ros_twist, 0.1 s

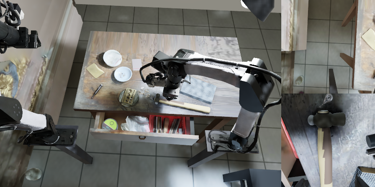R 197 -117 88, 1 1 -100, 98 -20 0, 52. L 273 450 304, 43 2 -90, 4 -100 0, 92. Camera -214 8 886, 45 1 -89, 3 -100 1

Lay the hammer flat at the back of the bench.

right_twist: {linear: {x: -0.002, y: -0.010, z: -0.002}, angular: {x: -0.05, y: 0.02, z: -0.03}}
right_gripper: {position: 0.051}
left_twist: {linear: {x: 0.000, y: 0.000, z: 0.000}, angular: {x: 0.00, y: 0.00, z: 0.00}}
left_gripper: {position: 0.092}
